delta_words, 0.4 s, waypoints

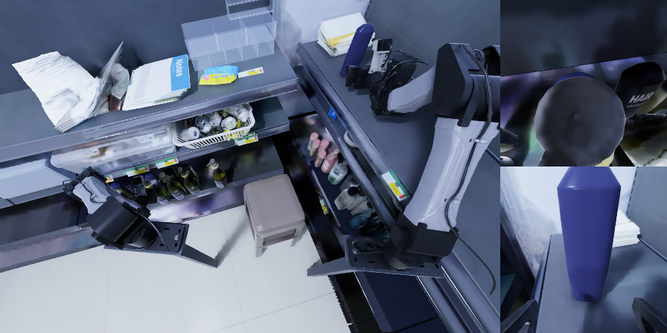R 368 467 662, -10 16 98, 100 0 10, 91. L -540 904 413, -8 46 89, 100 -1 10, 35. Camera 1078, -4 87 50, 100 5 0

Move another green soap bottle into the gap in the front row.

R tipaway 0 open 1 L up 22 near 11 tipaway 0 close 35
